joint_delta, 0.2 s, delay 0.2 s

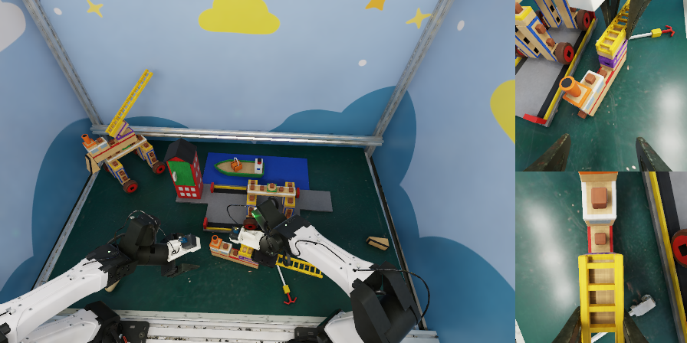R joints 39 82 54 -44 -12 -36, 216 -94 85, 11 34 -94, 97 -26 2, 31. L joints -31 59 28 -16 31 36, 194 92 109, 25 -74 -62, -97 -24 -11, 61. Camera -115 -76 901, 62 -1 -78, 3 -100 3

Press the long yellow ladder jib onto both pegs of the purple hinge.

R490530486472492493469 L500500500500500500501
